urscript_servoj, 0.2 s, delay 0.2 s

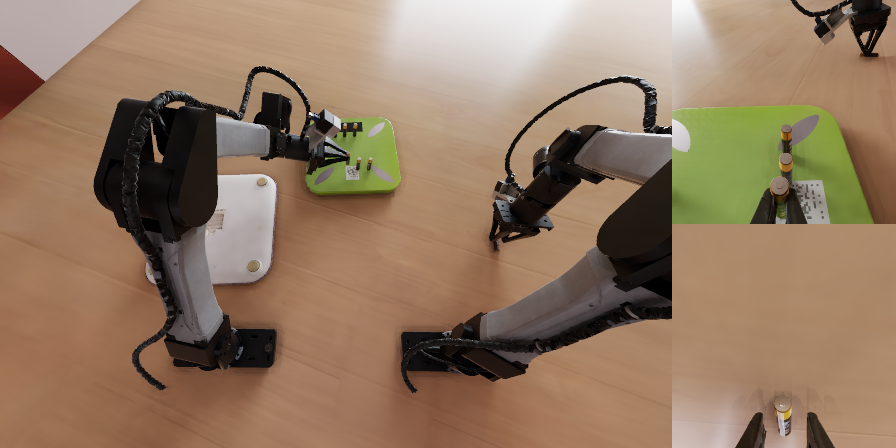R joints -29 114 74 -65 6 -21, 245 -384 21, -29 4 -96, -12 -99 0, 27. L joints -11 129 80 -5 69 53, 436 -8 78, 5 -96 -29, -100 -4 -2, 9. Camera 54 4 556, 38 1 -92, 2 -100 0
servoj([-0.5069, 1.9962, 1.2892, -1.1392, 0.1042, -0.3713]) # right
rq_move(180) # right
servoj([-0.1839, 2.2497, 1.3918, -0.0851, 1.1986, 0.9226]) # left
rq_move(230) # left

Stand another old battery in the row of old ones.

servoj([-0.5066, 1.9994, 1.2648, -1.1136, 0.1088, -0.3754]) # right
rq_move(179) # right
servoj([-0.1824, 2.2930, 1.3966, -0.0869, 1.1965, 0.9311]) # left
rq_move(255) # left
